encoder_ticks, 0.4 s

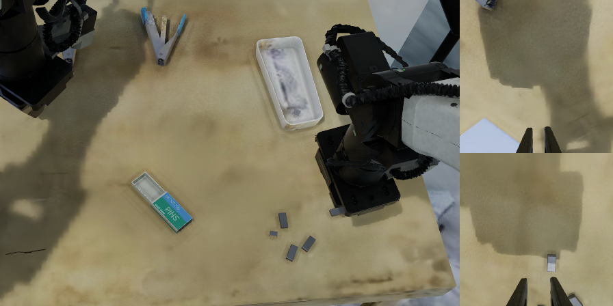R joints 13 101 66 -50 8 90, 324 -257 42, 12 -10 -99, -97 -23 -9, 21. L joints -23 137 125 -76 0 15, 437 123 61, 4 -2 -100, -62 -79 0, 11. Camera -2 8 703, 49 -16 -85, -8 -99 14
2199,3200,2799,1484,2134,3068,21,1786,3610,3476,1185,2052,2220,11

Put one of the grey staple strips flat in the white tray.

2197,3205,2798,1479,2134,3066,21,1786,3610,3476,1185,2052,2220,10
